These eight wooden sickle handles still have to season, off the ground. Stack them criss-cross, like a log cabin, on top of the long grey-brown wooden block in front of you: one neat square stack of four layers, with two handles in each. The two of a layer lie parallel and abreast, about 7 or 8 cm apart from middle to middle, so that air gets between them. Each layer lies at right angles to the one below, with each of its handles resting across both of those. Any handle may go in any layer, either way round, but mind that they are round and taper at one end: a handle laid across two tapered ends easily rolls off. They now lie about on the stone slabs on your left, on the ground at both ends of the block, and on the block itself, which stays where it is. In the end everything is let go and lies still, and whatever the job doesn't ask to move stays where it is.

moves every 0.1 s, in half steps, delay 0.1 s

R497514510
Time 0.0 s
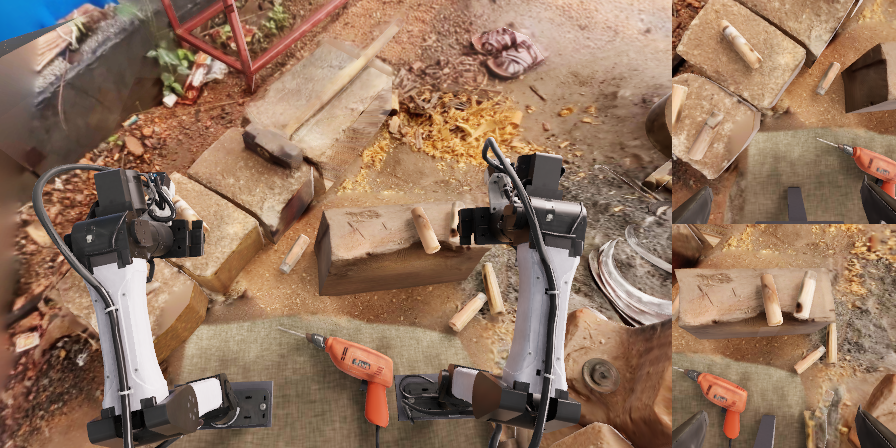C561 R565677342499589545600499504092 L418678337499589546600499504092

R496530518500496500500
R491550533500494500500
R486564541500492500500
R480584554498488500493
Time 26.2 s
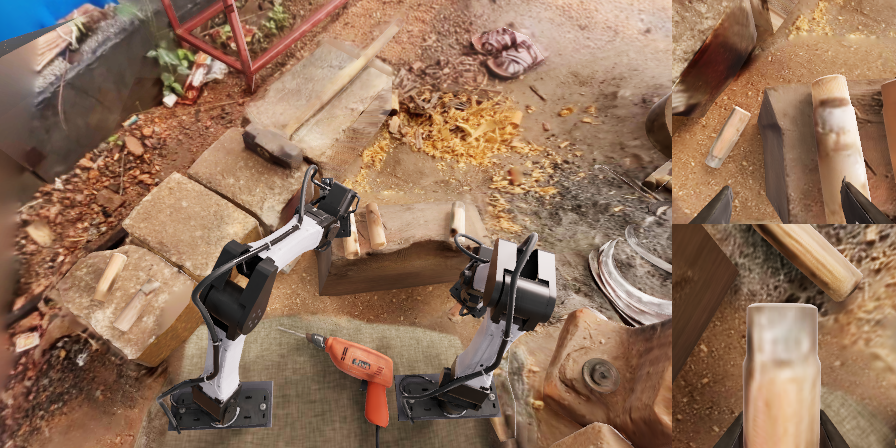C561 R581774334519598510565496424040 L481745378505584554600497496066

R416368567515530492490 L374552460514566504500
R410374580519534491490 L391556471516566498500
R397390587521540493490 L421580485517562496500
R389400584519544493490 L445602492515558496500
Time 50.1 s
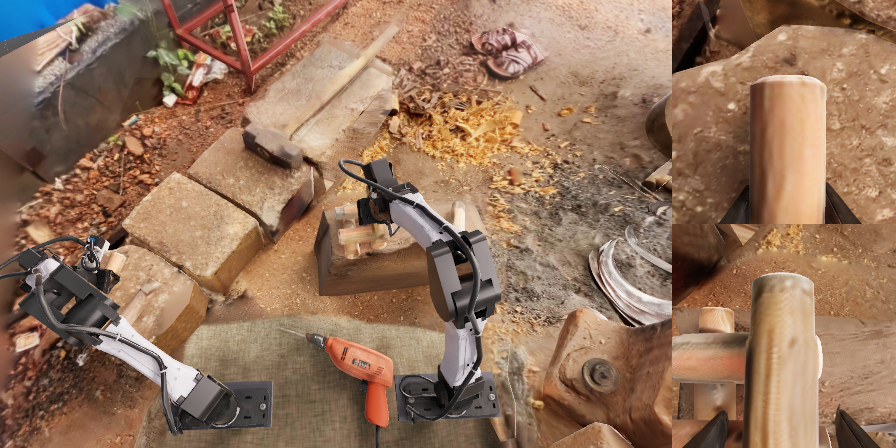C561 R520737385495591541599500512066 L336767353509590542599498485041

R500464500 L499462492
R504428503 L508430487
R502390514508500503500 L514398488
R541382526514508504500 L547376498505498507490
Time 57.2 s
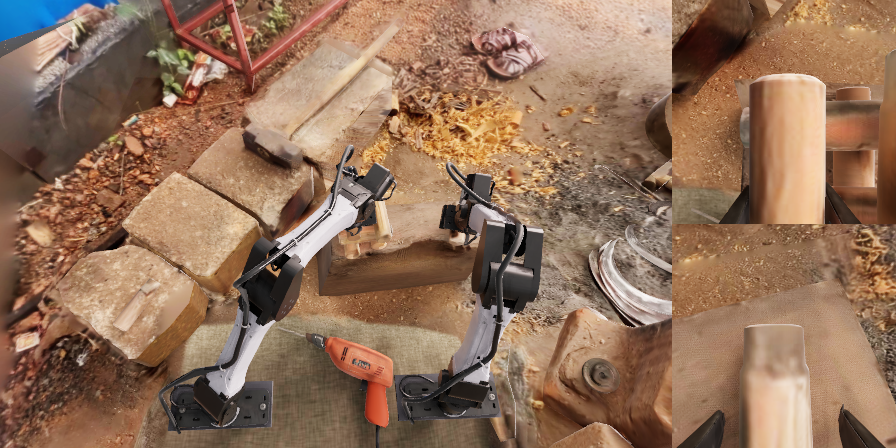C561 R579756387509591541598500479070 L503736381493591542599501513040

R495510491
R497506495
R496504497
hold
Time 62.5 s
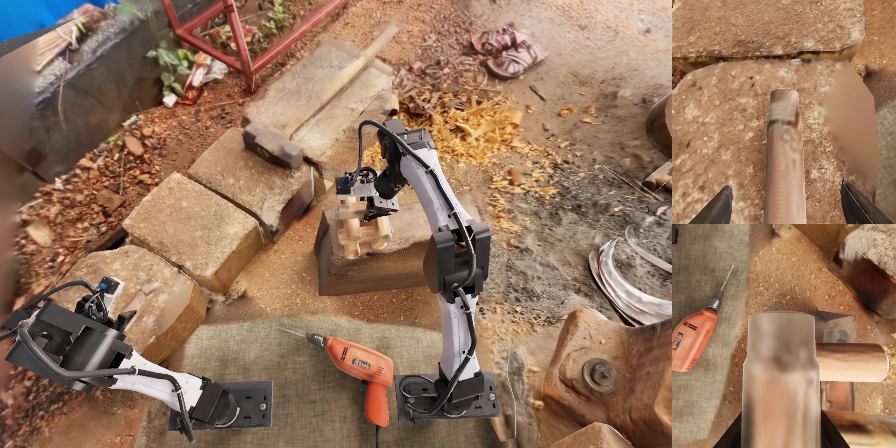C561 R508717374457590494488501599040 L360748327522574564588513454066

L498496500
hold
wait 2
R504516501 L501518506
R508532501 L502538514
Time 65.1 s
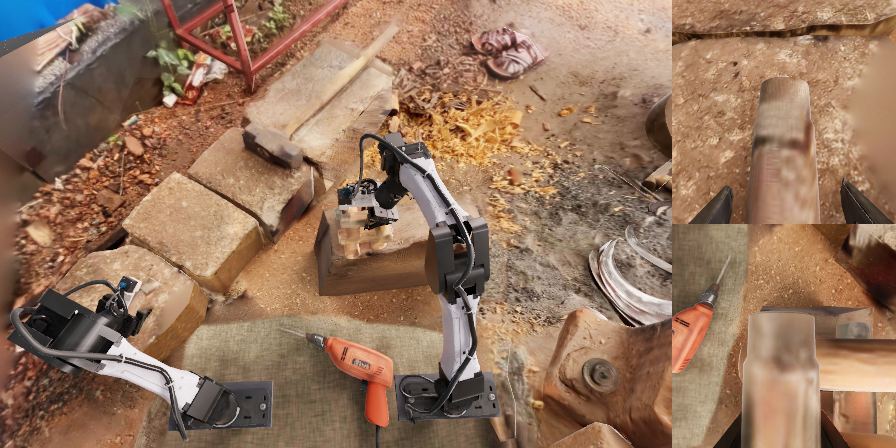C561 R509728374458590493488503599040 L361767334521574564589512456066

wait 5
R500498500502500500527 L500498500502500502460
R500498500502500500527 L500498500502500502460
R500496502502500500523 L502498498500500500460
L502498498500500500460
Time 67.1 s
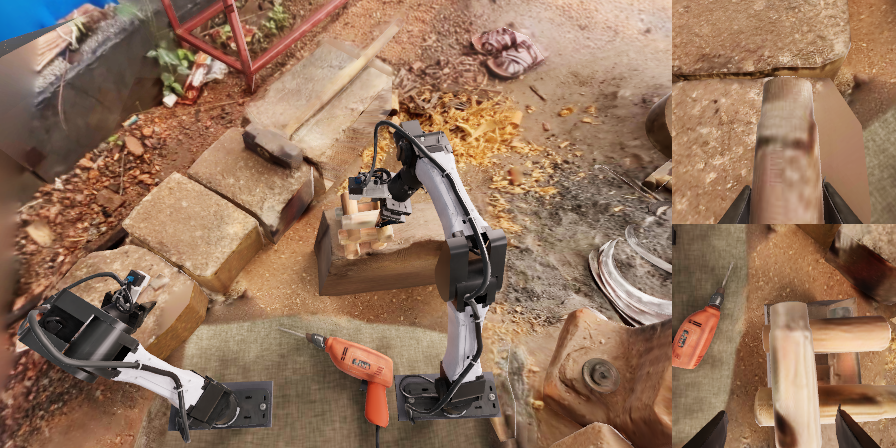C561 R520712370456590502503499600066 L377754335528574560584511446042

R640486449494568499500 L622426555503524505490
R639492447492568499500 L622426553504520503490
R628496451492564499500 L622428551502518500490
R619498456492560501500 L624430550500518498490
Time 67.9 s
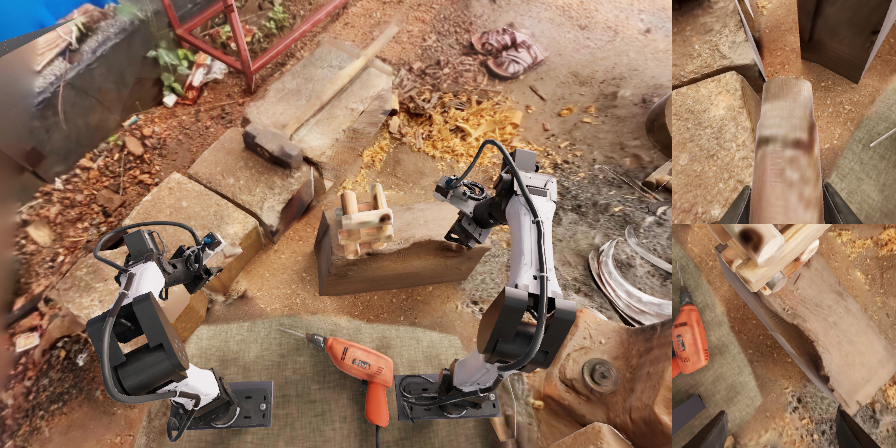C561 R559706358465590526558499581066 L420737350546575548562511423042

R524510487494516501500 L616410569508514503490
R511510493494508501500 L615406573510514501490
R505510497494504501500 L617406571508514501490
R505510497496504501500 L619410571506516499490
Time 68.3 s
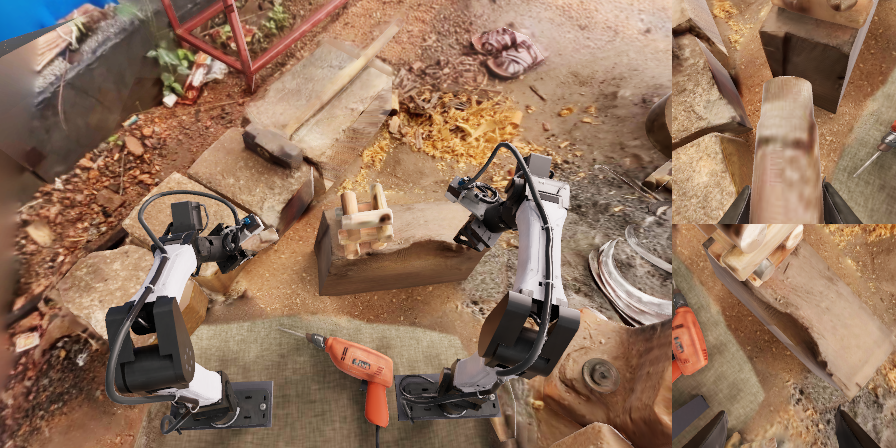C561 R563705356467590528564500577066 L443728358552575540550511414042

R505510497496504501500 L621422571504516501490
R505510497496504501500 L622430567504516501490
R502510498 L622428567504516501490
R502508498 L624424568506518499490
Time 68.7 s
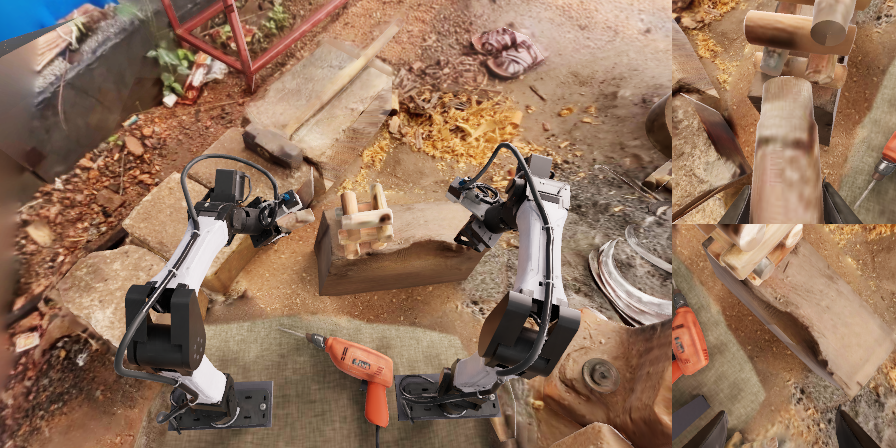C561 R564706356467590528564500576066 L465718367557576532537511408042

R502506498 L626422570506518499490
R502504500 L628424568506520499490
R500504500 L630428570508520497490
L632434571508520497490
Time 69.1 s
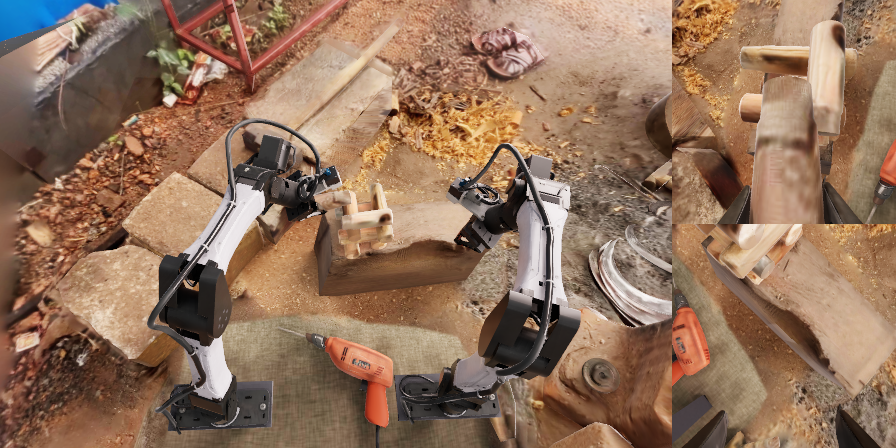C561 R564706356467590527565501576066 L487709377561576523524510403042

L618468569508518497490
L606502567511514495490
L569534554506508497490
L545548543504504499490
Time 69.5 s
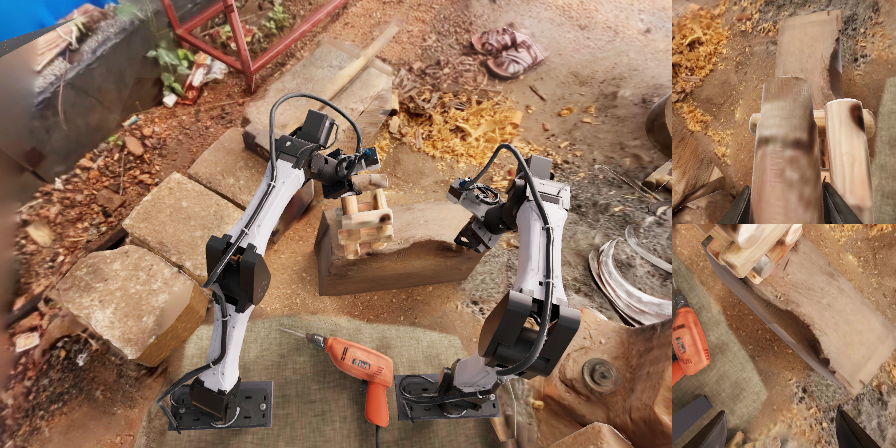C561 R564706356467590527565501576066 L507708387563575517513511402042

L522534529
L515516526506500497490
L509492519509500495490
L506486513506500497490
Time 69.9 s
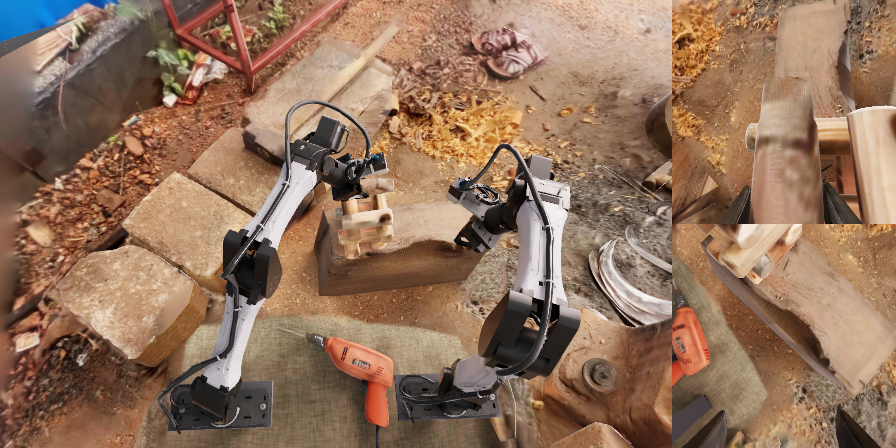C561 R564706356467590527565501576066 L511718390563576516512510401042

L505486509506500497490
L505486509506500497490
L505486509
L503488505
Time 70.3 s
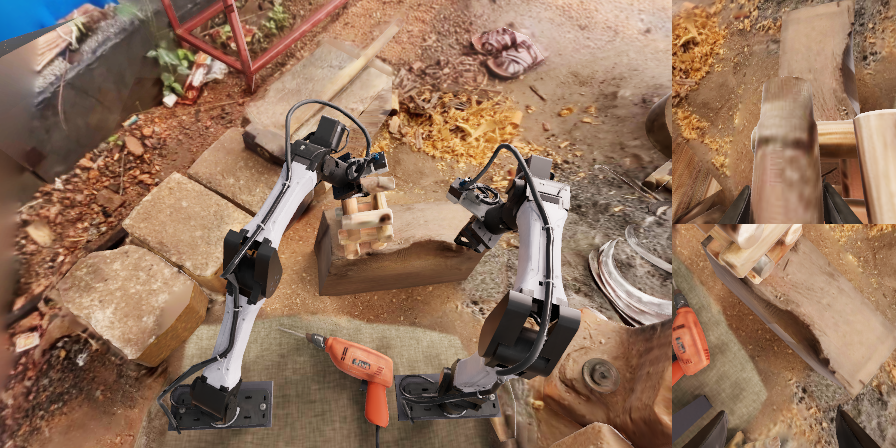C561 R564706356467590527565501576066 L512717391564575517512512401042

L503488505
L503488505
L501488504
L501488504
L502492502
L502496502
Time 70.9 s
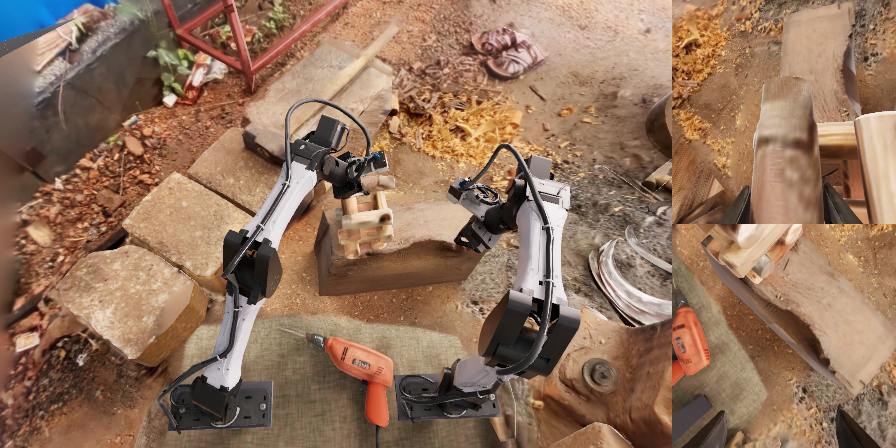C561 R564707356467590527565501576066 L512716392564575518512513402042

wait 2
L502512498
L502528498
L498546488
L495540481494500503490
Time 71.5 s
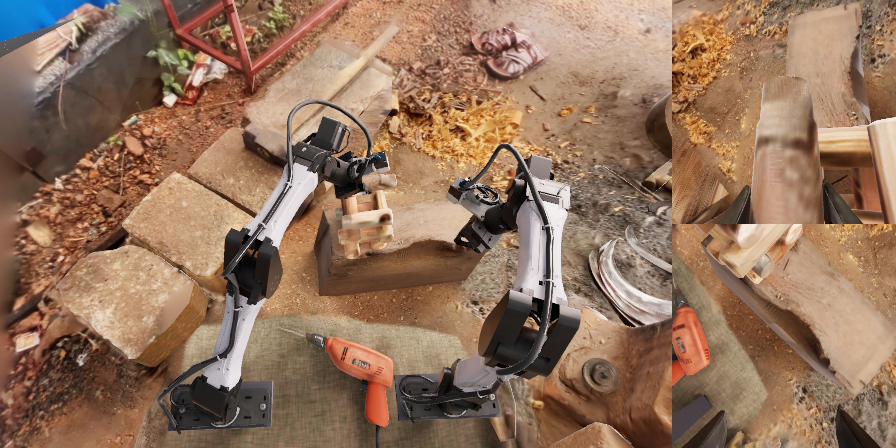C561 R564707356467590527565501576066 L513720393565574519512515402042

L492520483
L494502487
L492492487
L491496489
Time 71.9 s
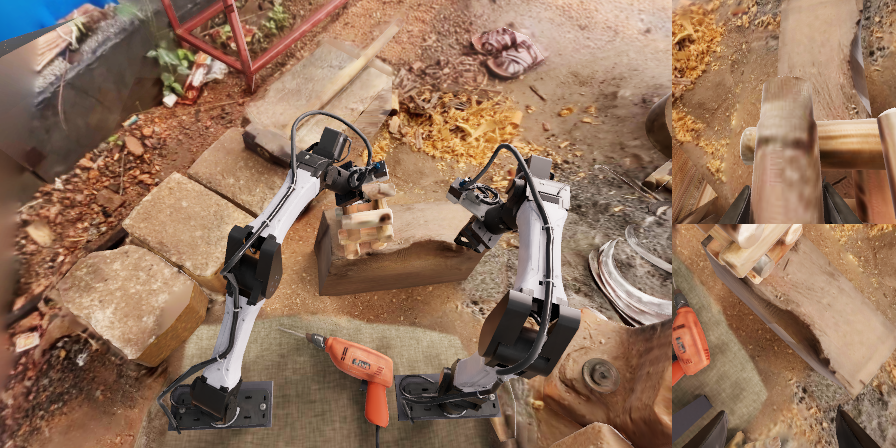C561 R564707356467590527565501576066 L513727393564574517512513402042

L491496489
L492496487
L492494487
L492496487
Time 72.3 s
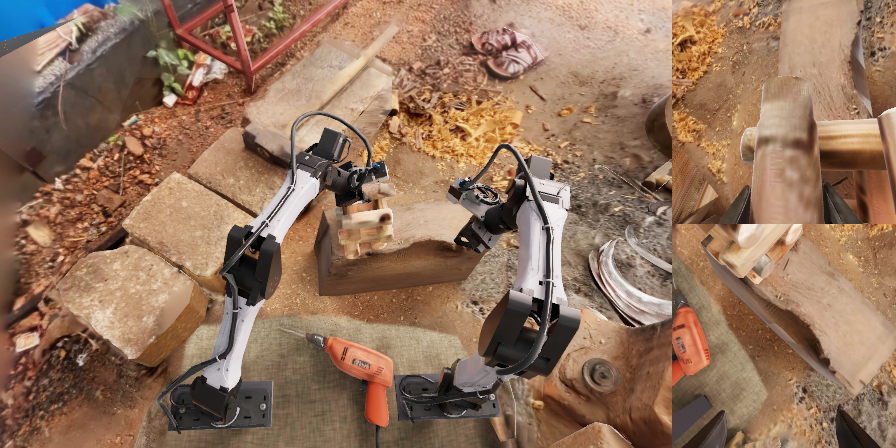C561 R564707356467590527565501576066 L513727393565574518512513402042

L491494489
L492496487
L493494489
L495496493
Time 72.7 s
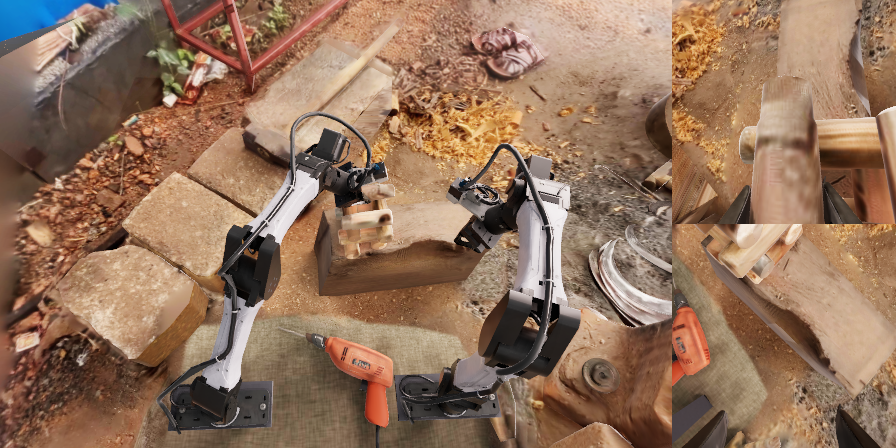C561 R564707356467590527565501576066 L513727392564574518512513402042

L496494497
L498494498
L498494498
L498496500
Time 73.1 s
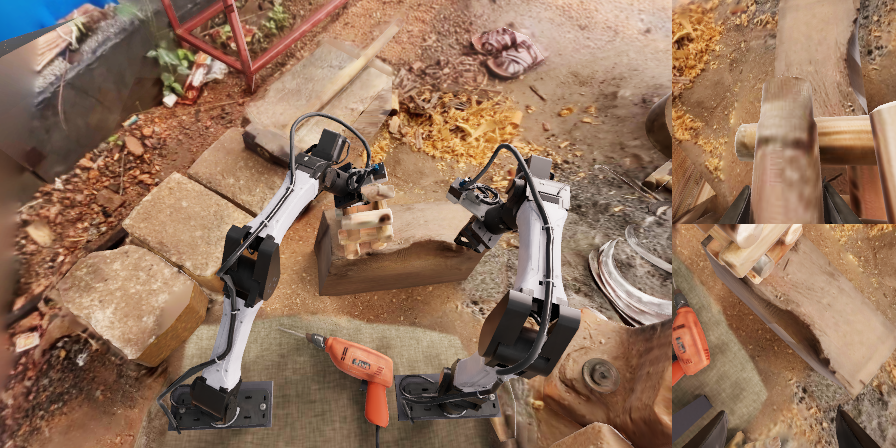C561 R564707356467590527565501576066 L512727391564575517512512402042

L500494500
L500496502
L500496502
L502496502
L500496502
L500496502
L500496502
L502496502
L502496502
L502496502
L500496502
L500496502
L500496502
L502496502502500500526
L502496502502500500526
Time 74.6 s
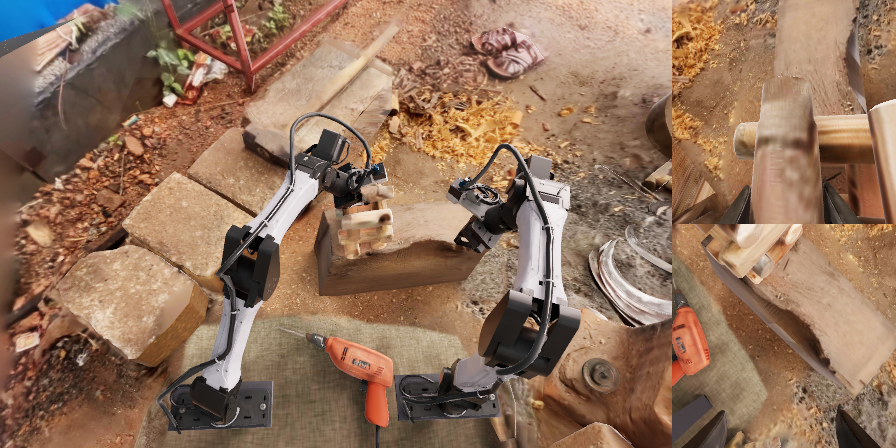C561 R564707356467590527565501576066 L512727391564575517512512401043

L500496502502500500522
hold
hold
hold
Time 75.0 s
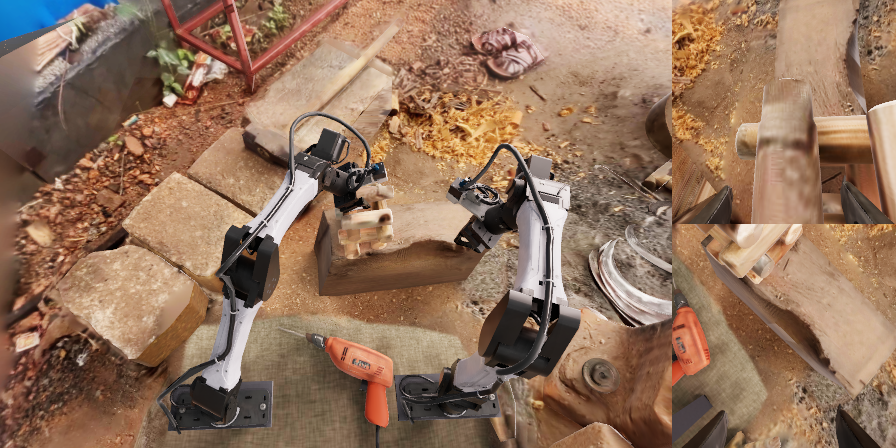C561 R564707356467590527565501576066 L512726391564575518512513402066

L500484500
L502464500
L499436496
L497420494
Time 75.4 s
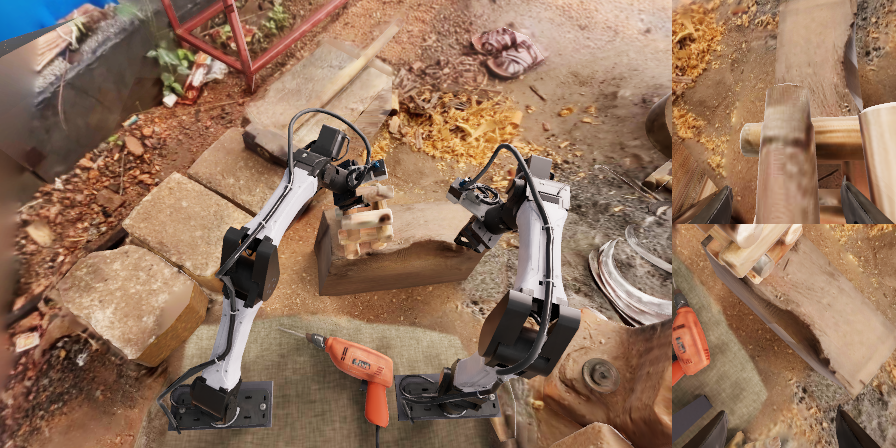C561 R564707356467590527565501576066 L512721391563575518512513402066

L475436460
L456448435
L443474417
L444486422
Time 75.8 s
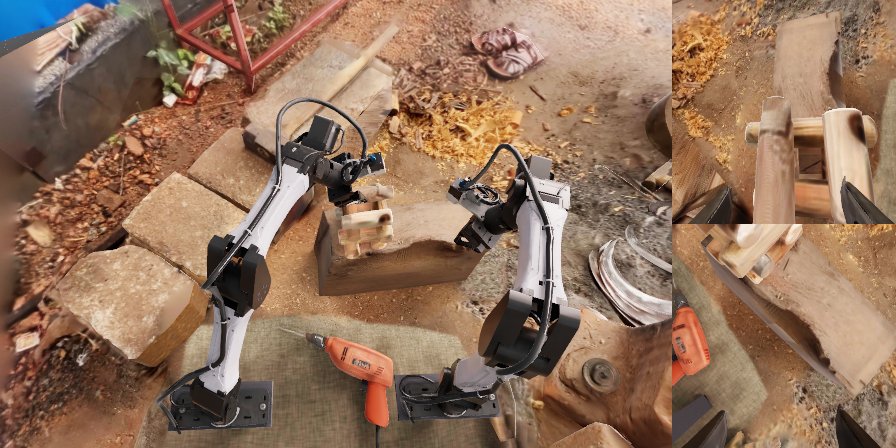C561 R564707356467590527565501576066 L508707383564574519513515402066

L456504441
L461520458494500501500
L474530480492500501500
L483532492492500501500
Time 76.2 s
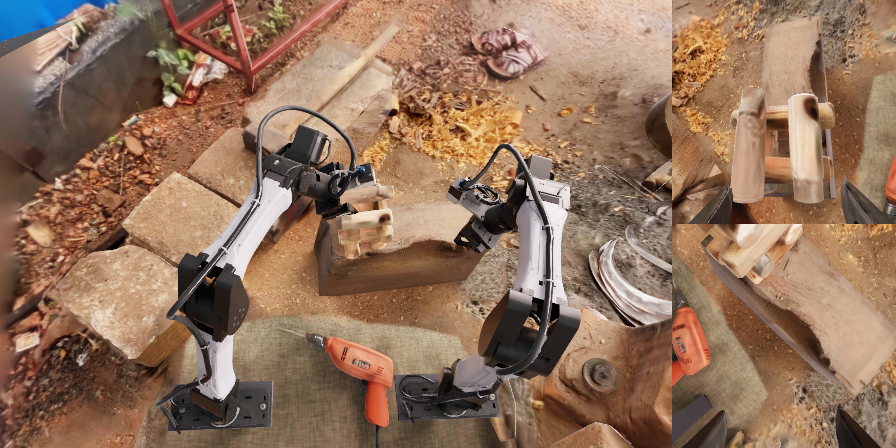C561 R564707356467590527565501576066 L502701373564574520512516402066

L488532498492502501500
L490532497492502501500
L490530499494502501500
L490530497492502501500
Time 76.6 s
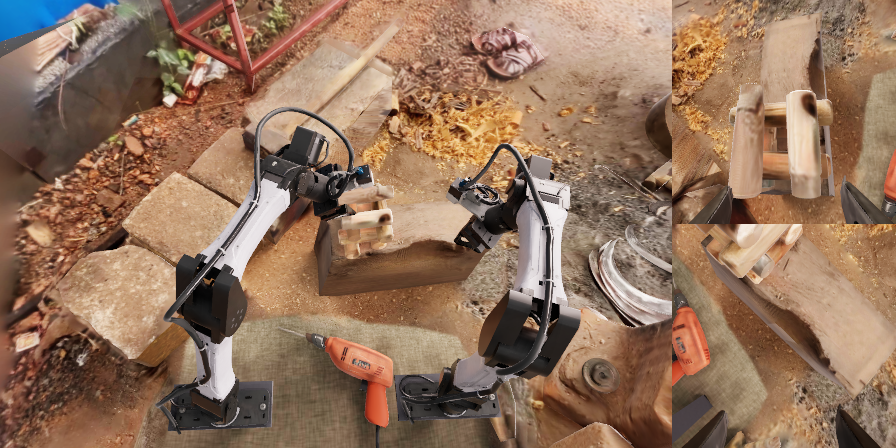C561 R564707356467590527565501576066 L501702373564574520512516402066

L492526499494500501500
L498520500
L500516498
L502510500
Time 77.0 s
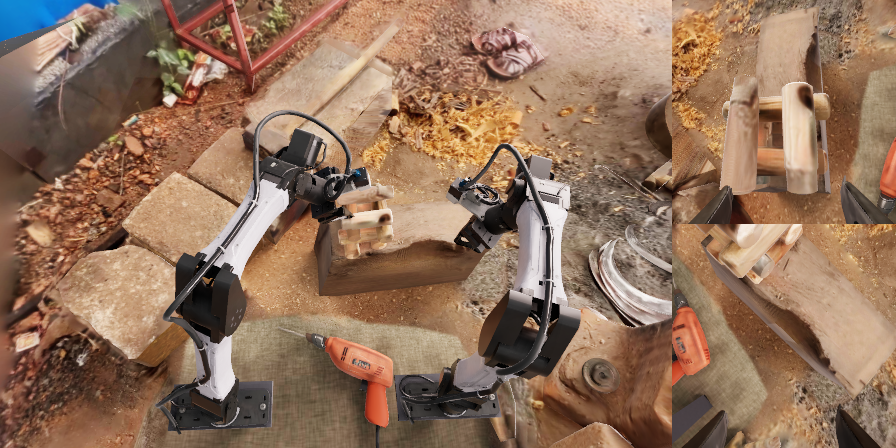C561 R564707356467590527565501576066 L500704372564575518512514402066

L502508502
L502506502
L502506502
L502506502
L502506502
L502506502
L502506502
L502506502
L500504502
hold
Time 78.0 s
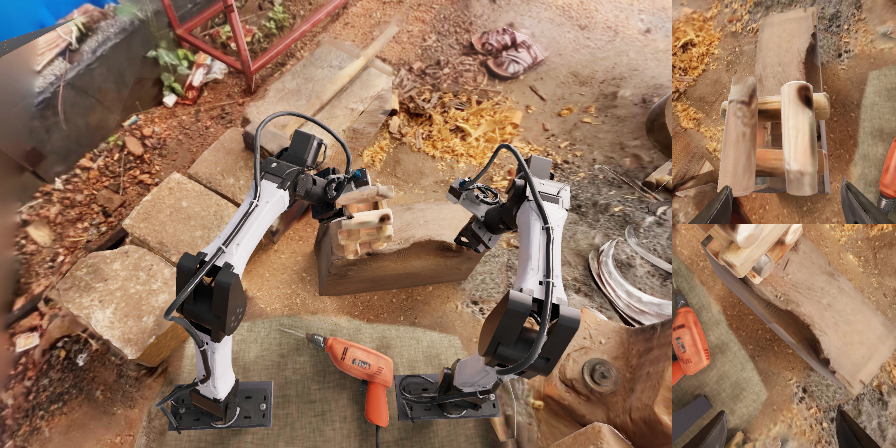C561 R564707356467590527565501576066 L500705372564575518512513402066

hold
hold
hold
hold
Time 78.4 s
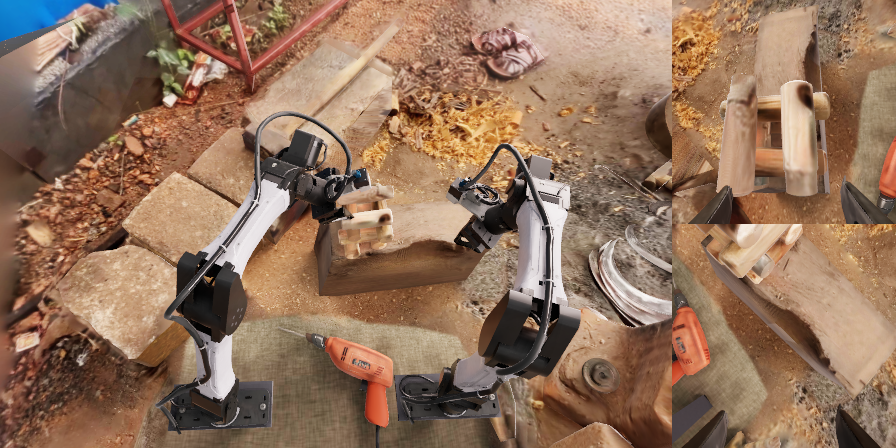C561 R564707356467590527565501576066 L500705372564575518512513402066

hold
hold
hold
hold
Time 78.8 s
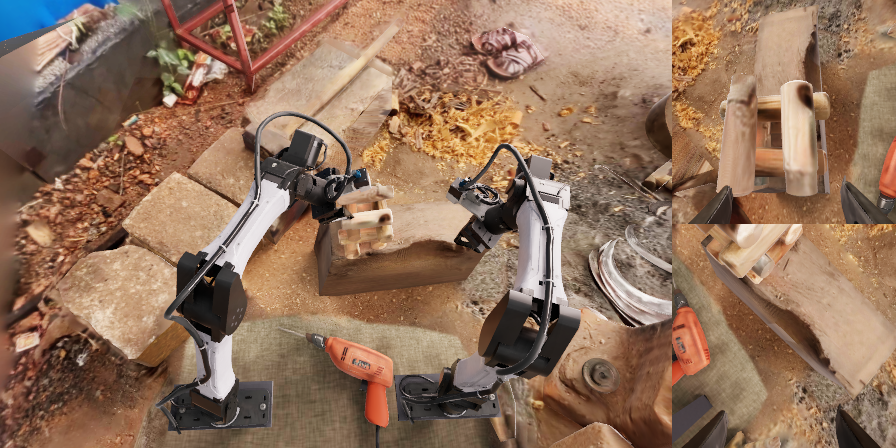C561 R564707356467590527565501576066 L500705372564575518512513402066

hold
hold
hold
hold
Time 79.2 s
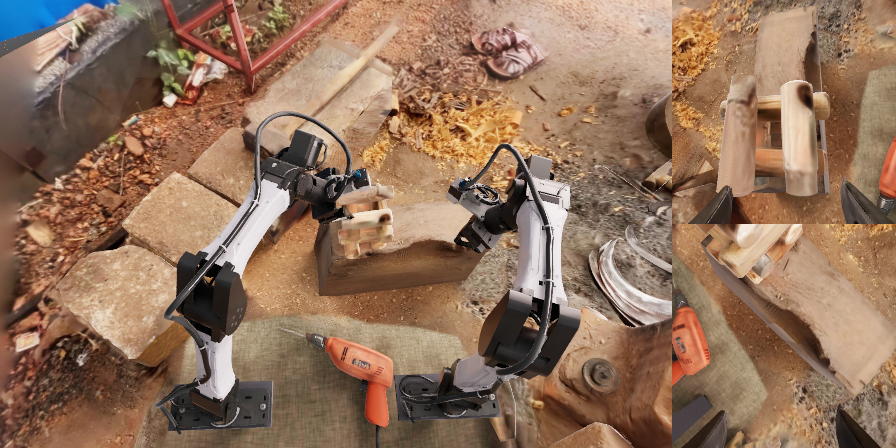C561 R564707356467590527565501576066 L500705372564575518512513402066

done
